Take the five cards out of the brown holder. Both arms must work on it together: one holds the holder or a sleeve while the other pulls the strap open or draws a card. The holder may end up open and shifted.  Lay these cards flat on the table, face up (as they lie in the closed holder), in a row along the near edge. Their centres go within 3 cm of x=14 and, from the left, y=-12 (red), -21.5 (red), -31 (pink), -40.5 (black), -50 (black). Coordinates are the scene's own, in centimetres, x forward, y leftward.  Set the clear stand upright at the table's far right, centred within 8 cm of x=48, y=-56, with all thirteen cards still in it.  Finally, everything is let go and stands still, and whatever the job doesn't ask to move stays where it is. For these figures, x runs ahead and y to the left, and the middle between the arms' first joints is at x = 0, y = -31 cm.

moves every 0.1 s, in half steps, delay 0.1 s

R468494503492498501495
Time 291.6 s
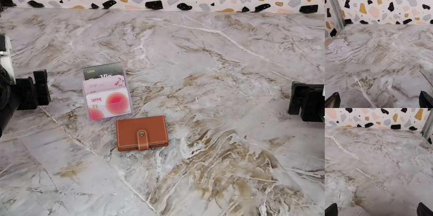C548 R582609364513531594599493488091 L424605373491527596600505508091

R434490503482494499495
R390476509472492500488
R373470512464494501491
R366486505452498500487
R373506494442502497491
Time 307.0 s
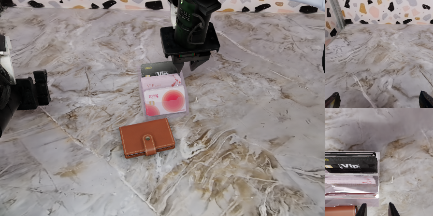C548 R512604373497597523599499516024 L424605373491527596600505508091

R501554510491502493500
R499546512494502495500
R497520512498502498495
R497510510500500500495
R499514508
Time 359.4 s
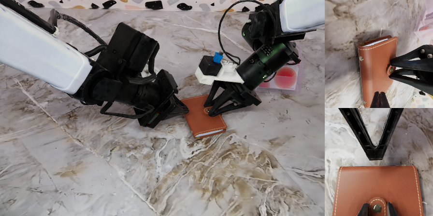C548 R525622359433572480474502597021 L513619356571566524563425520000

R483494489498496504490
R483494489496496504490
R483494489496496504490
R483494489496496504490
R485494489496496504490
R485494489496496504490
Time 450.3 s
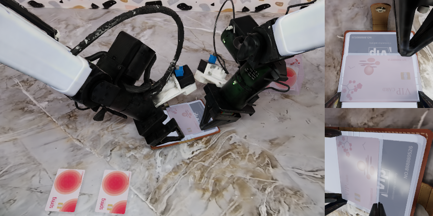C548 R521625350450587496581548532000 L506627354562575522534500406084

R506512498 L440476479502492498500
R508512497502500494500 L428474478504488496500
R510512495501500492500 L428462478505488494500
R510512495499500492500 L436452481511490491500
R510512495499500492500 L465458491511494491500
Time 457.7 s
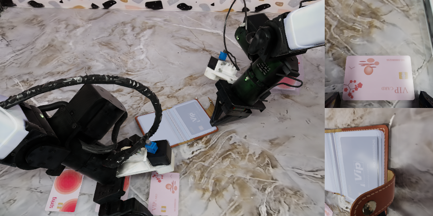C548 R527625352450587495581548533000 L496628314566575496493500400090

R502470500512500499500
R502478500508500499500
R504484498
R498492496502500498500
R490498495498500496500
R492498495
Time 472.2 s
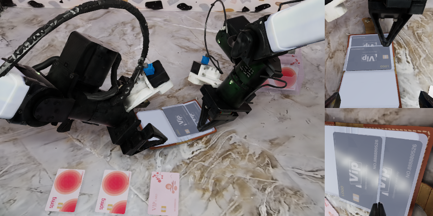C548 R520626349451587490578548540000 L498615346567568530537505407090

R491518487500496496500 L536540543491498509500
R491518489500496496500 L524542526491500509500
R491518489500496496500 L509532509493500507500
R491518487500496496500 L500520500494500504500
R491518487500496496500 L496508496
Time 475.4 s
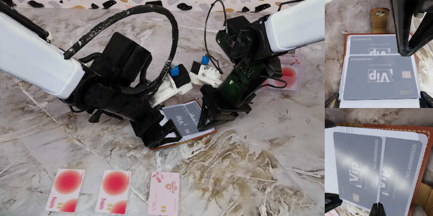C548 R520626349451587490578548540000 L505626354562575525537500407088

R491518487500496496500 L504504502500500500493
R491518487500496496500 L504504502500500500495
R491518487500496496500 L504504502500500500495
R491518487500496496500 L502504502500500500495
R495516490 L502498502502500500505
R498514494502498496500 L500494502
R502512496 L488492497502498500500
R506510500502502496500 L475490492
R504510500 L465488487502494500500
R504510500 L454486480502494500500
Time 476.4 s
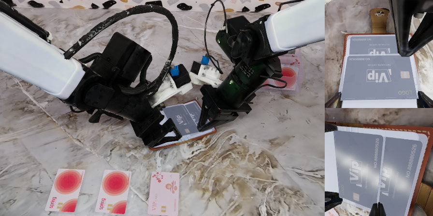C548 R520626349451587490578548540000 L505626353562575525537500407084

R506512500 L436482473502490500500
R506512498 L423478470504488500500
R506512498 L423466472508488495500
R506512498 L432454477511490493500
R506512498 L459460487511494493500
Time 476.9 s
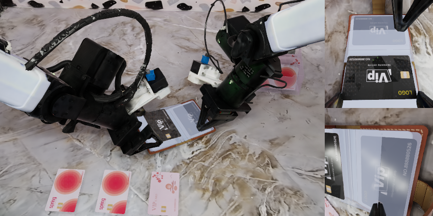C548 R520626350451586491578549540000 L493622348561573529542501409084

R506512498 L475478492506496498500
R506512498 L485500491
R506510496 L485508489
R506510496 L485508489
R506510496 L483508489
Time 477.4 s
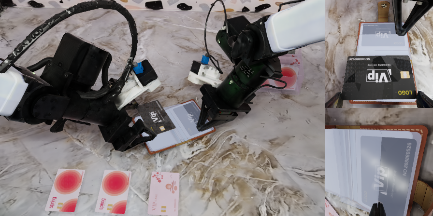C548 R520626350451586491578549540000 L491618348563570533544503410084

R506510496 L485504491
R506510496 L490500497
R506510496 L494498500
R506510496
R506510496
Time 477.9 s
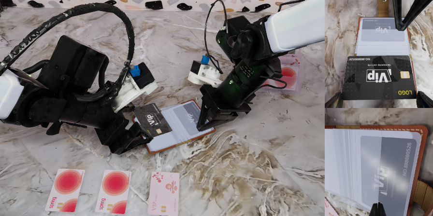C548 R520626350451586491578549540000 L489618347562571533545503411084

R506510496
R506510496
R506510496
R506488500506500500500 L518498470500510500500
R504468502512500501500 L533496441498520502500
R521474510508508499500 L558494401496534504500
R540482519504516498500 L576494373493544507500
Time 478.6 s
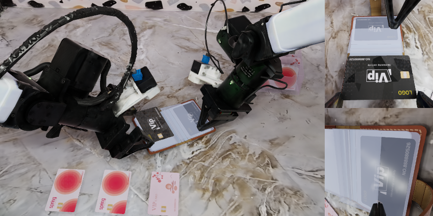C548 R520626350451587492578548540000 L492618342563571530540503408084

R531482516502514500500 L592500370492550505500
R525480512502510500500 L605500379494552500500
R514480505502506500500 L613500409498550494500
R510480503 L614506426497552490500
R508480503 L588524453499536488500
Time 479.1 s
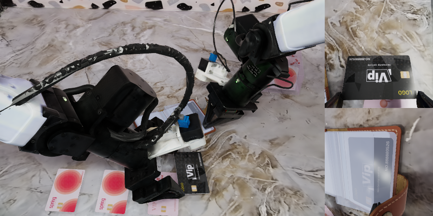C548 R523626351451587495580547537000 L509620318567575505507500400084

R510480503 L568534470501524488500
R510484503 L545532482503514488500
R508488503 L533528489503510488500
R504492502 L525512492503508488500
R504496502 L519506490501508490500
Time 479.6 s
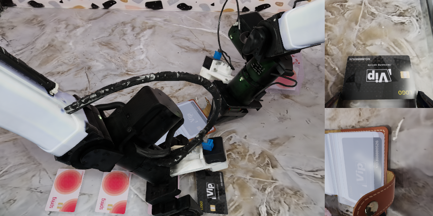C548 R526625353453588497582545536000 L517627314568573498497500400084

L515502489502506494500
R496496498 L513504489500506496500
R494496497500496504500 L511506487500506496500
R492496497500496504500 L511506487498506498500
R492496497500496504500 L509506489498506498500
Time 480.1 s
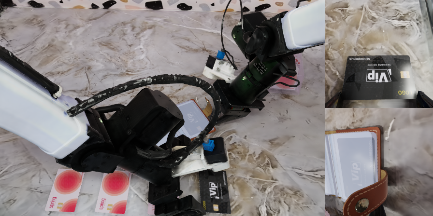C548 R527625353453588497582545534000 L518627314570571498496501400084

R492494497500496504500 L505504494
R492494497500496504500 L504500498
R492494497500496504500
R492494497500496504500
R492494499
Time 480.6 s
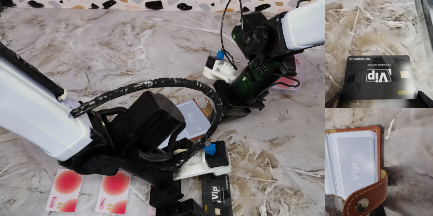C548 R527625353453588497582545535000 L519628313571571496494500400084

R494494498
R496496500
R496496500
R498496502
hold
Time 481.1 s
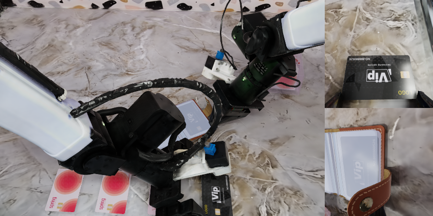C548 R527625352452588496581546536000 L519628313571571496494500400084

hold
hold
hold
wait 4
R500498504 L500500500500500500514
R500500506
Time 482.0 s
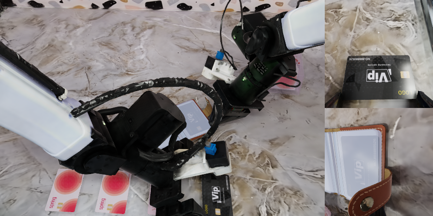C548 R527625352452588496581546536000 L519628313570571496494500400085

R500500506
hold
hold
hold
R500504500
R500504500
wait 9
R502502502498502500500
R504500504
R504500502
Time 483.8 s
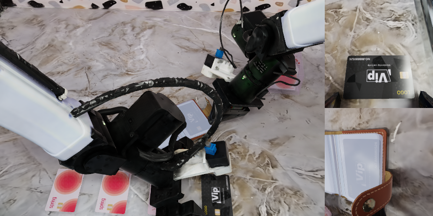C548 R526624353452587497581546537000 L519628313570571496494500400090

R504498500
R506500498
R506500498
R506500500
R504500500
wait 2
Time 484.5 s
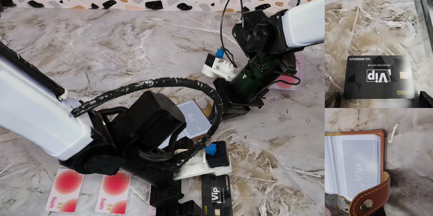C548 R527624354452587497581546536000 L519628313570571496494500400090

hold
hold
hold
R498500500
R496500498
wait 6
R498504500
R500508500
R500510502
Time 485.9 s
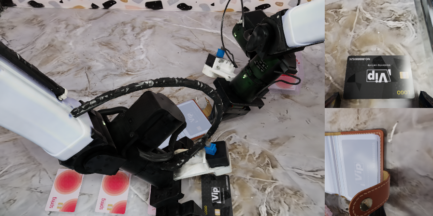C548 R527624353451587496581547535000 L519628313570571496494500400090

R502514500498500500500
R502520498496500498500
R502522496494500498500
R500516498
R502514500
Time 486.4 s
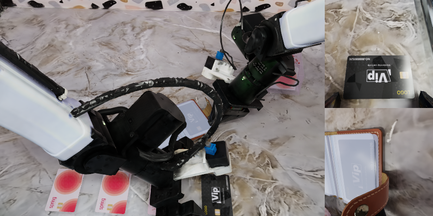C548 R526626353451587495581548535000 L519628313570571496494500400090

R504514498
R504514498
R504512498
R504512498
R506512498
R506512498
R506512498
R504510498
R504510498
R506510498
R506510500
R506510500
R506510500
R506510500
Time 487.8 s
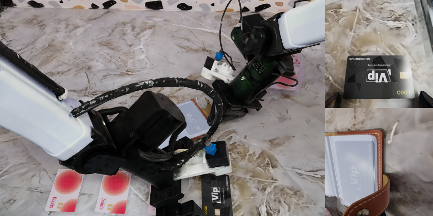C548 R526626353450587494581548534000 L519628313570571496494500400090

R504512496 L496478500
R499514492500498494500 L494456500
R499514488498496494500 L466440505502494498500
R497516486498496494500 L442430507503488494500
R493518483498494494500 L406434524505478494500
R486518479498492494500 L375452538502470500500
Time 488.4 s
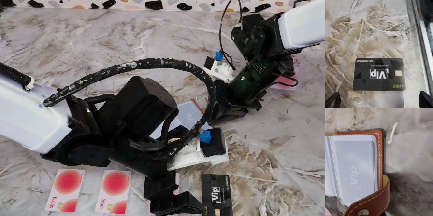C548 R526626353450587494580549534000 L516618314573568499496502400090

R474518474498488494500 L386470576502454500500
R463518469498484494500 L410480604504444498500
R459518465498482494500 L441498607504446500500
R461518467498482494500 L454506602502450500500
R480518476497488492500 L472504577504462498500
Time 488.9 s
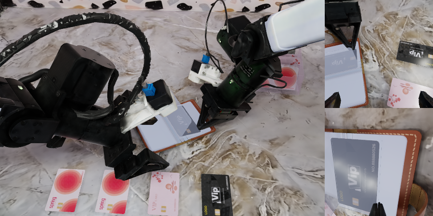C548 R520626351451586491578548540000 L499610330573565522524506403090

R488518479498492494500 L481500560504470496500
R492518479496494494500 L485494543503478494500
R492518479496494496500 L485494539503482494500
R494518478496494496500 L488496529504486496500
R494518478496494496500 L492498521502488498500
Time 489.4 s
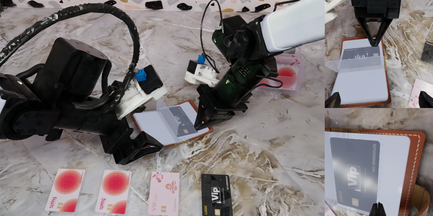C548 R519626351451587491577548542000 L495611339569565532536506407090

R492518479496494496500 L495496514502490498500
R494518478496494496500 L495496514502492498500
R492518479496494496500 L495496512502492498500
R492518479496494496500 L495496512502492498500
R494518478496494496500 L497496512502492496500
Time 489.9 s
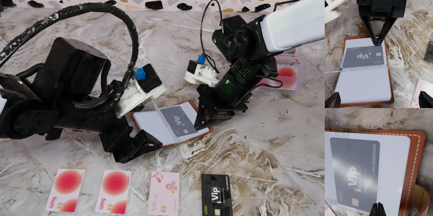C548 R519626351451587491577548542000 L495611340569565533538506408090

R492518479496494496500 L497496508502494498500
R494518478496494496500 L498498504
R494518478496494496500
R492518479496494496500
R494518478496494496500
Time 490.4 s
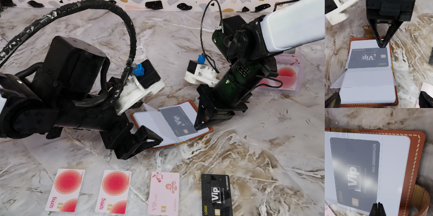C548 R519626351451587491577548542000 L495610342568564536541507409090

R494518478496494496500 L498502496
R492518479496494496500 L498502496
R492518479496494496500 L498502496
R494518478496494496500
R494518478496494496500
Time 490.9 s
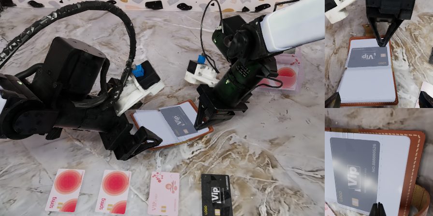C548 R519626351451587491577548542000 L494610341568564536541507409090

R492518479496494496500
R494518478496494496500
R494518478496494496500
R494518478496494496500 L518518521496500504500
R492518479496494496500 L534538543491500509500
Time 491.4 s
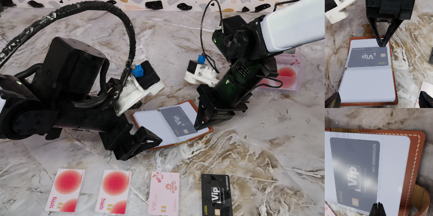C548 R519626351451587491577548542000 L494611341568564536541507409090

R492518479496494496500 L547550560487498511500
R494518478496494496500 L554542568489498509500
R494518478496494496500 L549530554492500505500
R494518478496494496500 L541530539494502504500
R494518478496494496500 L526522520
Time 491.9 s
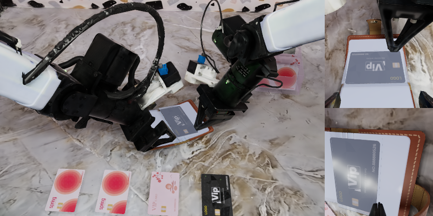C548 R519626351451587491577548542000 L501621350562572531542502409090

R492518479496494496500 L515512511
R494518478496494496500 L513500507
R494518478496494496500 L513498507
R494518478496494496500 L513498507
R494518478496494496500 L513498507
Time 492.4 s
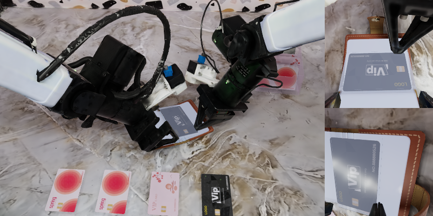C548 R519626351451587491577548542000 L502623351561573530542502409090

R492518479496494496500 L510498505
R492518479496494496500 L506500502
R494518478496494496500 L504502500
R494518478496494496500
R494518478496494496500
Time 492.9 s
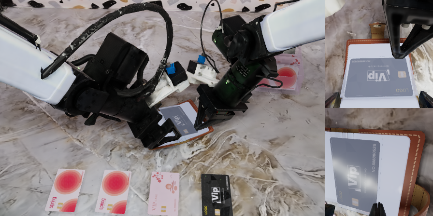C548 R519626351451587491577548542000 L504623353562573529542501409090

R494518478496494496500
R494518478496494496500
R494518478496494496500
R494518478496494496500 L498500500
R494518478496494496500 L496500502
R494518478496494496500 L496500502
R494518478496494496500 L496500502
R492518479496494496500 L496500502
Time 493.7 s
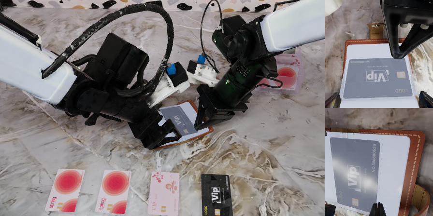C548 R519626351451587491577548542000 L504623352562573529541501409090

R494518478496494496500 L496500502
R494518478496494496500 L496510502496498502500
R494518478496494496500 L496522502494498504500
R494518478496494496500 L496520500494498504500
R494518478496494496500 L496516498
R492518479496494496500 L500506500
R492518479496494496500 L504506502
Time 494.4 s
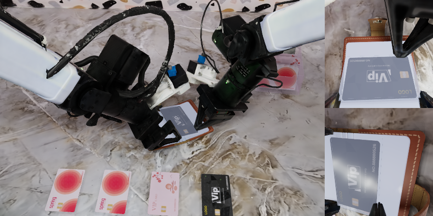C548 R519626351452587491577547542000 L504625353561574528541501409090

R492518479496494496500 L504506502
R492518479496494496500 L502506498
R494518478496494496500 L500506496498498502489
R492518479496494496500 L498506494498498502489
R492518479496494496500 L498506496498498502493
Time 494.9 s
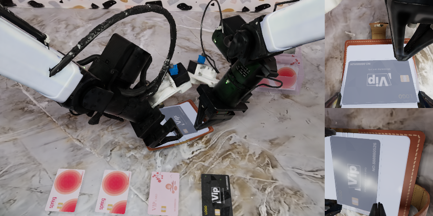C548 R519626351452587491577547542000 L505625354561574528541501409085

R494518478496494496500 L498506496
R494518478496494496500 L496506496
R492518479496494496500 L496506498
R495516482496494496500 L494504498500498502506
R497514486498496496500 L494502498
R499514490 L483500493
R501512492498498496500 L471498488500496502500
R504512496 L460496481500494502500
R506510500500500496500 L450494474500494502500
R508510499 L435490469500492500500
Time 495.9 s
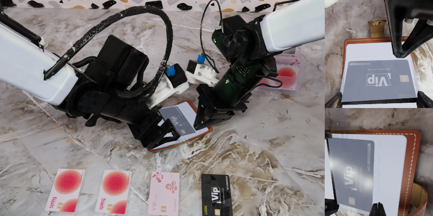C548 R518626351451587491577548542000 L503624352561573529542501409084

R510512497 L425486466502492500500
R510512497 L427474466506492498500
R510510495 L436464473510492495500
R510510495 L459468487510494495500
R510510495 L479480494506498496500
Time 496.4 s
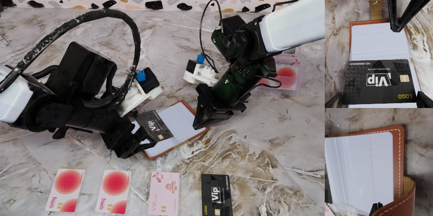C548 R518626351450586491577548542000 L491620346561571535548502412084

R510510495 L490496495
R510508495 L492504495
R510508495 L492502495
R510508495 L492502495
R508508495 L494502495
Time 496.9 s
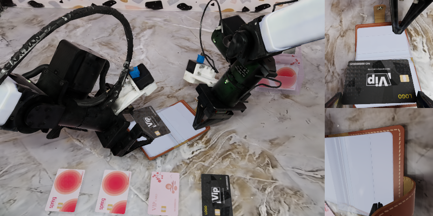C548 R518626351450586491577548542000 L489618347561570536549503413084

R508508495 L498498494
R508508495 L502496496
R508508495 L502496498
R508508495
R508508495
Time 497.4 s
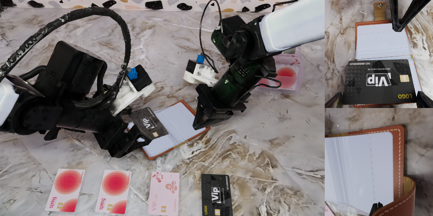C548 R518626351451586491577548542000 L489618346561570536548503413084

R508506495
R508508495
R510480499504498498500 L518498474498508502500
R512452503508496501500 L534496447498514504500
R537416511506492500535 L559494411496524504500
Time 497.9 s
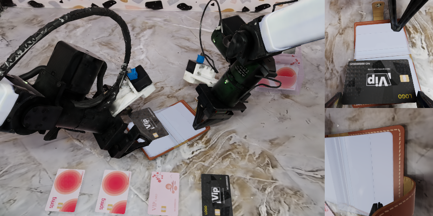C548 R518626351451587491577548542000 L489618344562570535546503411084

R556380522502488502535 L573494390495530506500
R559362531502490506540 L588498393493530509500
R551360530505492512540 L602498403493528507500
R522396504503490512540 L629494433496526502500
R501422492503492514529 L643500452498526498500
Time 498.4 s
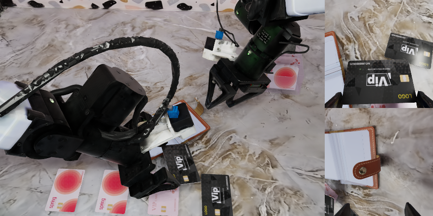C548 R530614356457590489579543544070 L507618321567573515520501402084

R487438491505494516513 L648502468500526496500
R482440501509496517505 L652500472501528492500
R481440508511498517500 L640498471501528490500
R481440512514498519500 L626502470501530490500
R479444512513498517500 L584522477501522492500
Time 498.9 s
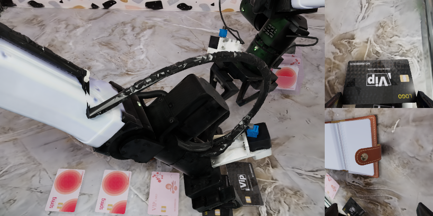C548 R532611355458590486578543545090 L534620314568573501501500400084

R481460510509500515500 L555542483502512494500
R486480505503500512500 L529548490502506496500
R492496499499500508500 L523540492502504496500
R496502500 L520522494502504494500
L517512493502504494500
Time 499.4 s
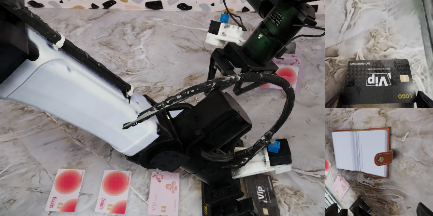C548 R530605355452587490575546547090 L541626312569572496495500400084

R500504502 L513512493
R500506502 L509512493
R500506502 L507514491
R500506502 L507514491
R500506502 L505512492
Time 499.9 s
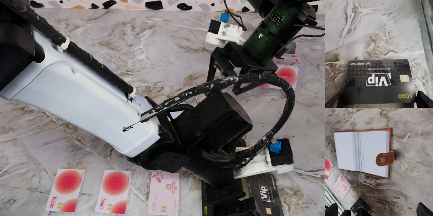C548 R530605355452587490574547547090 L542626312570571496494500400084

R502506500 L503508494
R502506500 L500508496
R502506500 L498506498
R502506498 L498506498
R502506498 L496506498
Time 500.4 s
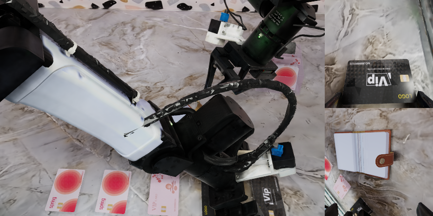C548 R530605356451587490574547547090 L543627312571570496493501400084

R502504498 L496506498
R502504498 L496506498
R502504498 L496506498
R502504498 L496506498
R502504498 L496506500
R502504498 L498504498
L496504500
L496504500
L498504498
L498504500
L498504500
L498504500500498502514
L498504500500498502505
hold
L500496504
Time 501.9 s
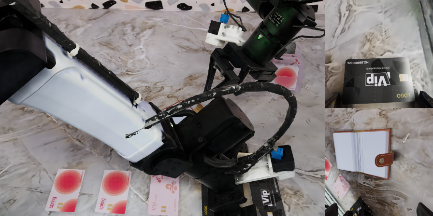C548 R530605356452587490574547547090 L543628311570571495493501400089

L500496504
L500496504
L500496504
L500496502
L498472504
L496448504
L475424510
L459400517
